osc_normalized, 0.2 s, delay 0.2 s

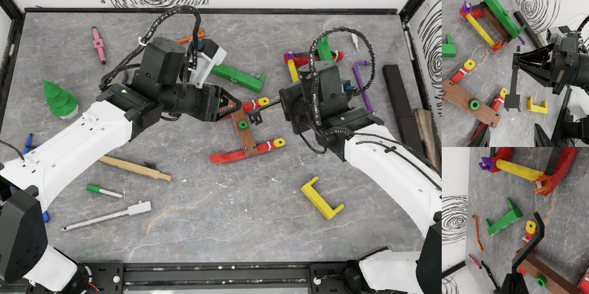R 382 -157 142, 64 23 -74, -66 -32 -67, 4. L 342 -28 199, 20 -83 -53, -56 -54 63, 40. Camera -7 5 853, 36 -2 -93, -1 -100 2

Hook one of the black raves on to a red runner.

[0.000, -0.003, -0.007, -0.004, 0.005, 0.006, 1.00, 0.000, 0.002, -0.002, 0.000, 0.005, 0.002, 0.11]
